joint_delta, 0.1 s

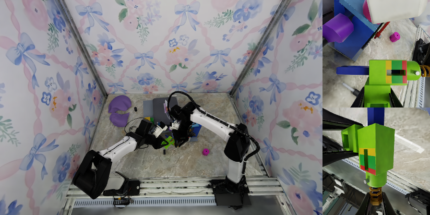R joints 44 112 102 -88 -28 21, 188 -12 172, -43 26 -87, 27 -88 -39, 17. L joints -29 77 40 -14 41 2, 225 56 126, 9 -80 -59, -74 -45 50, 30. Camera -116 85 900, 62 -1 -78, -1 -100 0

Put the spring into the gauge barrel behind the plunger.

R501501500499504500488 L501503505495506506486
